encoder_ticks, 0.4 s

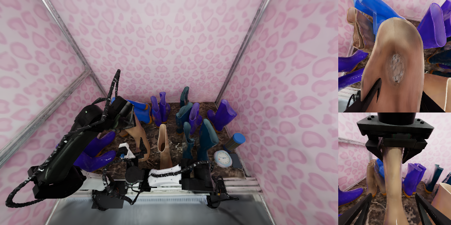R joints 87 113 71 60 76 -24, 186 141 269, 98 19 6, 18 -98 11, 92. L joints -39 87 112 -90 -23 -47, 272 163 331, 55 5 -83, 20 -98 8, 58. Camera -45 -63 799, 64 0 -77, -1 -100 -1
3043,3338,2857,2732,2913,1776,92,1601,3034,3323,1026,1790,1510,58

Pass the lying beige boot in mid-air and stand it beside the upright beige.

3030,3361,2866,2738,2903,1780,93,1603,3034,3318,1026,1788,1516,18
